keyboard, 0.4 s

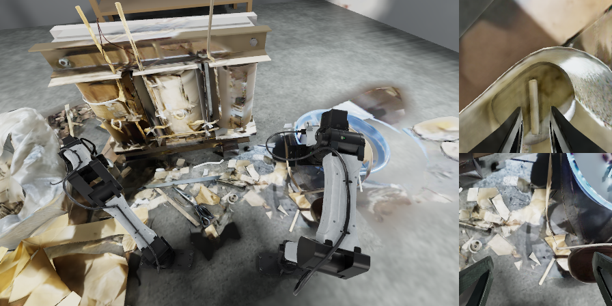R 257 520 395, 0 87 49, 100 0 -1, 98. L -633 763 511, -16 95 26, 77 -4 63, 28. Camera 829, -1 78 63, 100 1 0

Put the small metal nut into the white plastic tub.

L> d16 r40 s17 i4 e1 j2 x1
